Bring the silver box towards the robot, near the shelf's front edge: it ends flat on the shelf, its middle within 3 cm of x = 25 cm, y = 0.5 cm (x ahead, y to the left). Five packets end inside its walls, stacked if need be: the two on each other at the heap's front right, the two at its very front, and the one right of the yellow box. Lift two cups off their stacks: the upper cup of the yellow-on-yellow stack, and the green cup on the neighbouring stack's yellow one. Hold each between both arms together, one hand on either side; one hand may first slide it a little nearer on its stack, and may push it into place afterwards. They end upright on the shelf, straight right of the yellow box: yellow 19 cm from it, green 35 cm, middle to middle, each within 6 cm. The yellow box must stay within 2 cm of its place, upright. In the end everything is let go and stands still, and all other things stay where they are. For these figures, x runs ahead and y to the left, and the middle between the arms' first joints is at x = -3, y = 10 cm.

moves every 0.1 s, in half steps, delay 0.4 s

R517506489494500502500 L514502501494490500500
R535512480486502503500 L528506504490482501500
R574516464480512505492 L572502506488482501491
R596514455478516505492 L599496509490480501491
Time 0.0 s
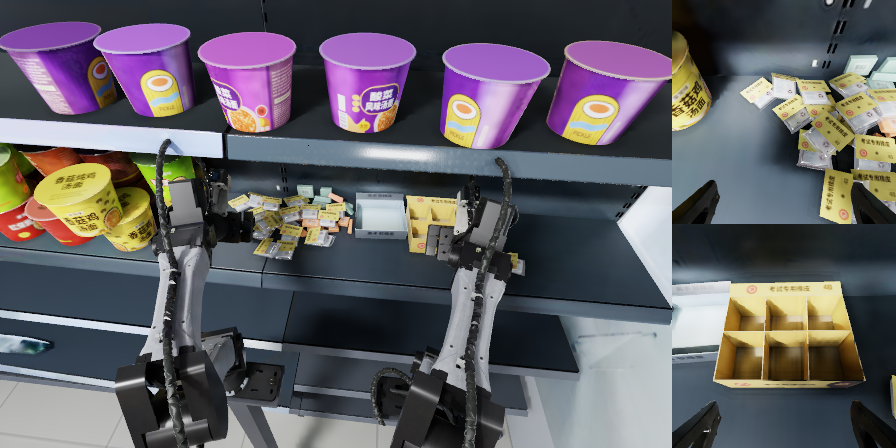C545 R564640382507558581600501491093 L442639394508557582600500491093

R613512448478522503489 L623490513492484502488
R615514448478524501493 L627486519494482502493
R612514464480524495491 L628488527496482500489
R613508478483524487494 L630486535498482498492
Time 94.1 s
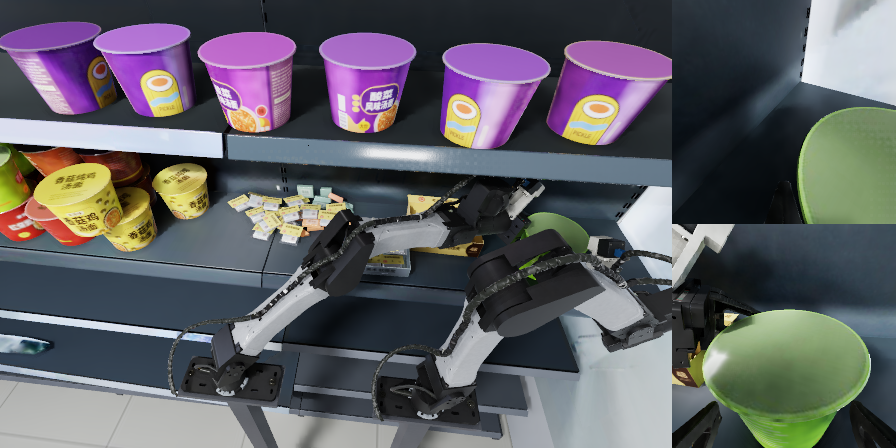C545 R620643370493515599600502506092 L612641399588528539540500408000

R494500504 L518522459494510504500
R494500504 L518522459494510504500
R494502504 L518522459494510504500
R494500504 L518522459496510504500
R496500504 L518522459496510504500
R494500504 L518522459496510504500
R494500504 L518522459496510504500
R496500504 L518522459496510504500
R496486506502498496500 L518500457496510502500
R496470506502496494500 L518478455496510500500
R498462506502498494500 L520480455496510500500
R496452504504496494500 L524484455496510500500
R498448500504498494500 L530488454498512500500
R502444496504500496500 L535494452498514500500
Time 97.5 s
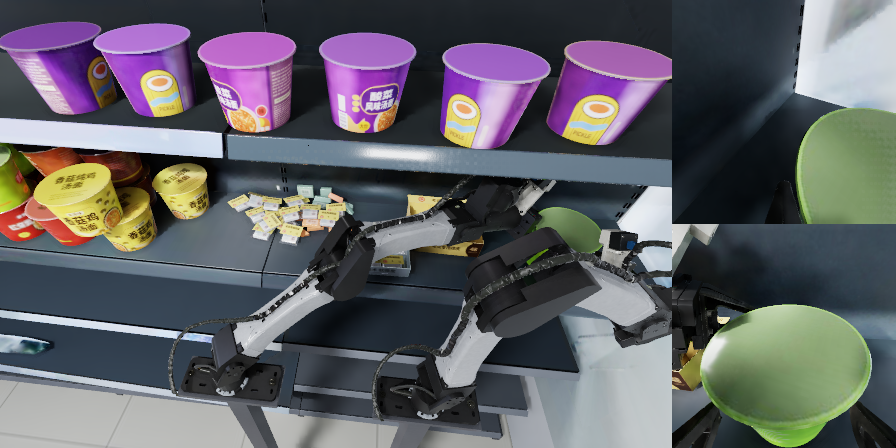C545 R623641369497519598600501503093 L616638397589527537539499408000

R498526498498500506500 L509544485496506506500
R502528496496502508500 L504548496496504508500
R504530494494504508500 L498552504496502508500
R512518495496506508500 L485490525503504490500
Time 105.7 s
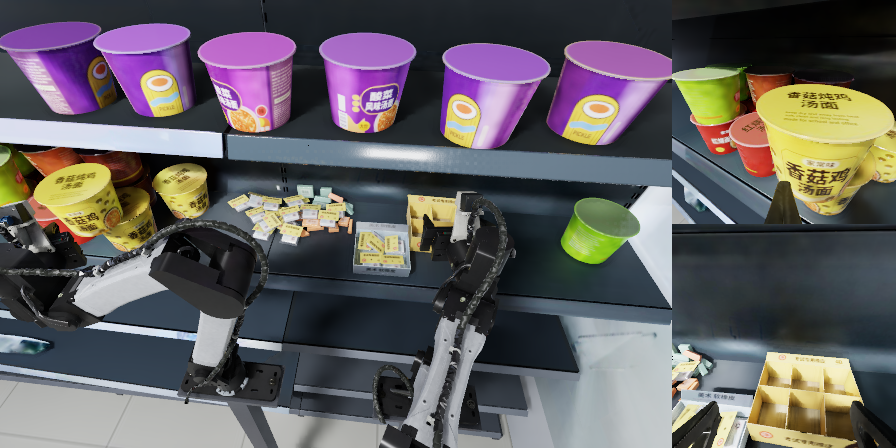C545 R554625383493511599600500507093 L364618366462502593593500538000

R315446522522446507500 L488510535499532490500
R317440518525448509500 L496514532499524488500
R318440508523460515500 L501522516499510486500
R320446500521468517500 L496524500499500488500
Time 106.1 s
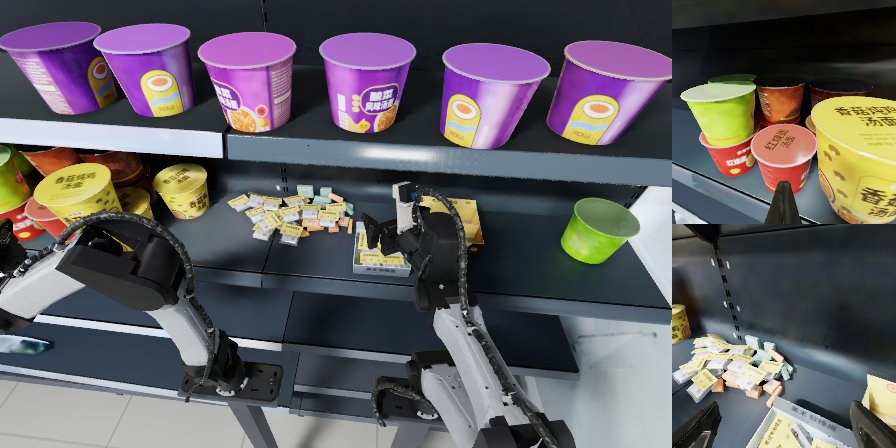C545 R521627389457510590590502543093 L347614366476500597597503524000

R317446486519474519500 L496522496499498488500
R319448484515476519500 L496522498499500488500
R319454478513476517500 L498522498499500488500
R316460474511476515500 L498520498499500488500
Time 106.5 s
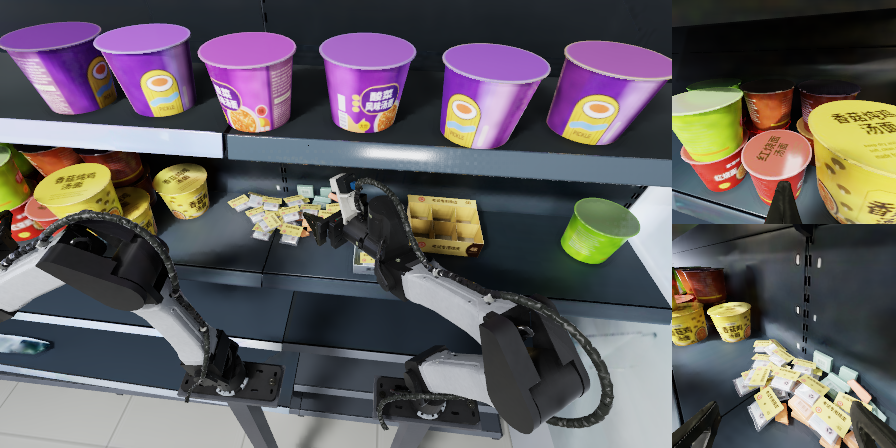C545 R488627392431508572573502569093 L346613370486500599599503514000

R314468470509472514500 L498520498499500490500
R314474464509470512500 L498520498499500490500
R312492460504464506500 L498520498499500490500
R307510452500460500500 L498520498499500490500
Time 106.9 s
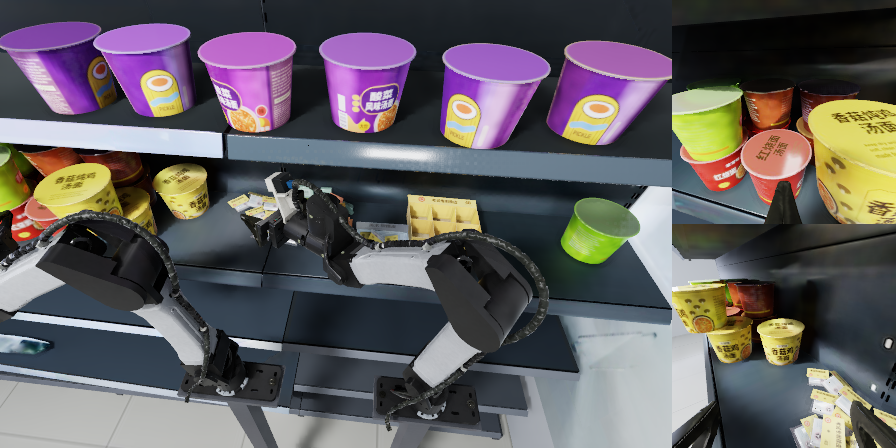C545 R456623388419501559559502581093 L346614370486500599599503514000

R309516456498460496500 L498520498499500490500
R314526460498462492500 L496520498499500488500
R345526480495470486500 L496520498499500488500
R372526495493478480500 L496518498499500490500
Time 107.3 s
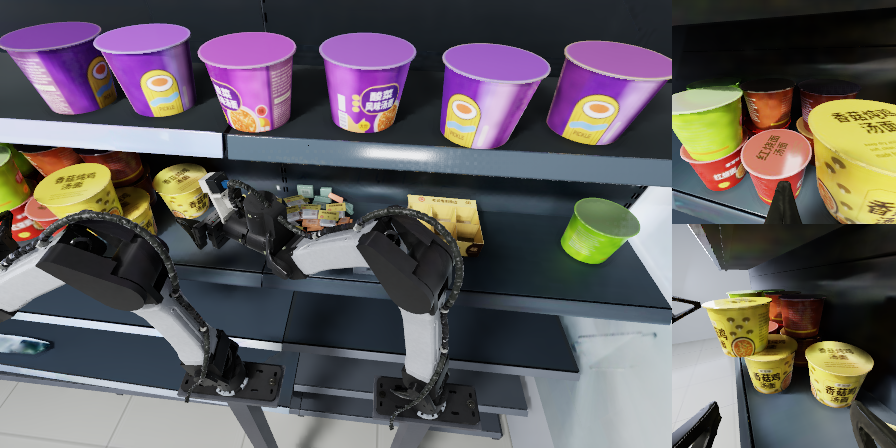C545 R423621384411494544544502590093 L346614370486500599599503514000

R420520502493486484500 L498516498500500492500
R452512501497490490500 L498514498500500492500
R484516501500496492500 L498514498502500492500
R499514510502502494500 L496514498502500492500
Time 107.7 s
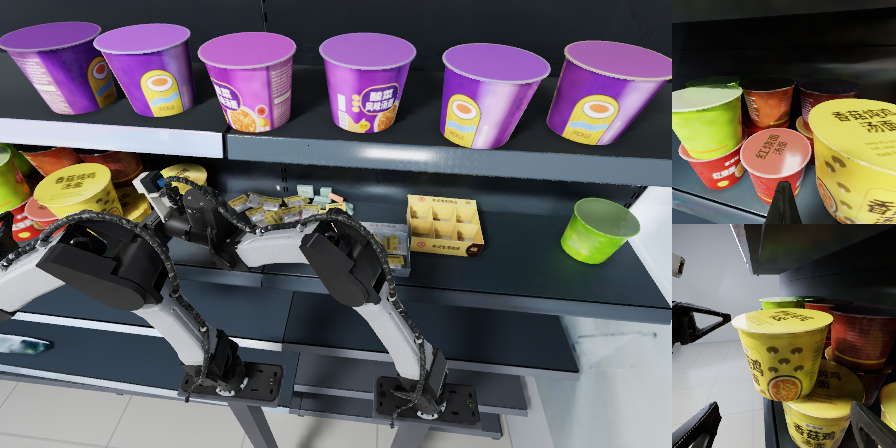C545 R394619381405492529529501596093 L346614370486500599599502514000

R502518508502502494500 L498514498500500492500
R500518504500502494500 L498518498499500490500
R498518500500500494500 L496520498499500490500
R498518500500500494500 L496518498500500492500
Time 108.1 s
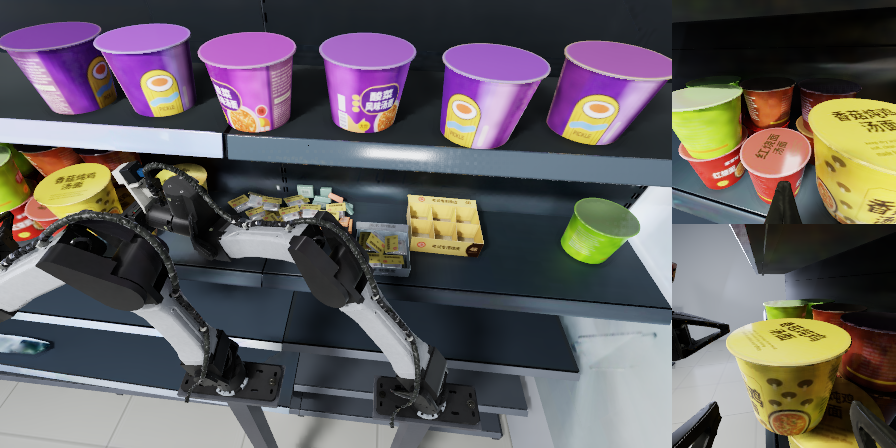C545 R387617383404492526526501597093 L346614370486500599599502514000

R498518500500500494500 L498516498500500492500
R498518500500500494500 L496516498500498492500
R498518500500500494500 L496516498500498492500
R498516500502500494500 L498516498500500492500
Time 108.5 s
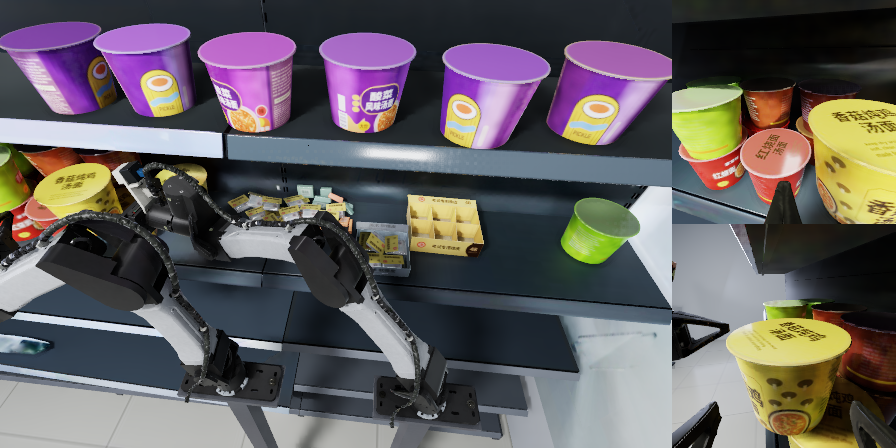C545 R387617383404492526526501597093 L346614370486500599599502514000

R498516500502500494500 L498516500500500492500
R498514500 L498516500500500492500
R498512500 L498516498502500492500
R500510500 L498516498502500492500
R500510500 L498516498500500492500
R500510500 L496520498499500490500
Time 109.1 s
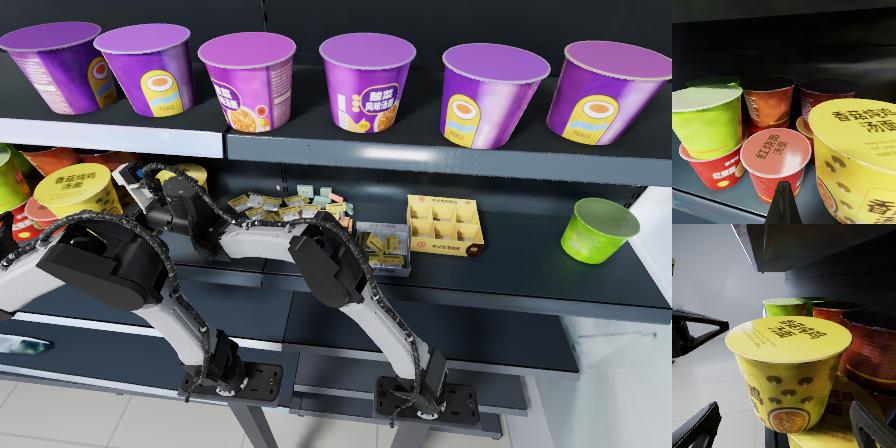C545 R387617383404494526526500597093 L346614370486500599599502514000

R500510500 L496520498499500488500
R500510500 L496518498499500490500
R500510500 L496516498499500490500
R500510500 L496516498500500492500
